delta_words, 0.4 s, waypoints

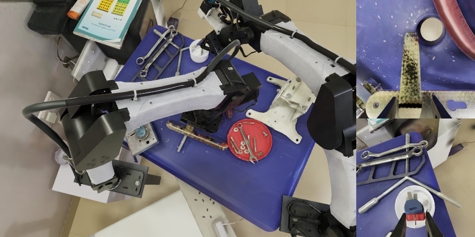R 29 588 437, -60 71 37, 68 20 71, 23. L -17 598 174, -29 96 1, 90 28 -34, 45. Camera 664, -10 95 30, 99 10 0

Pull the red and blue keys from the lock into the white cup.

R right 2 down 11 near 2 tipnear 1 close 11 L left 2 up 2 tipaway 0 open 1
